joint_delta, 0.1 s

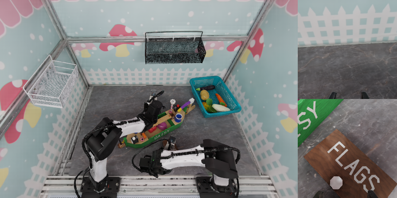R joints 81 107 66 -66 43 112, 155 -67 73, 63 -33 -70, -43 -90 4, 44. L joints -44 109 66 21 -39 -11, 446 24 179, 96 -4 -29, -5 -100 -4, 24. Camera -118 47 886, 63 0 -78, 0 -100 0

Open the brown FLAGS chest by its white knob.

R485499481555505475499 L500500500500500500499
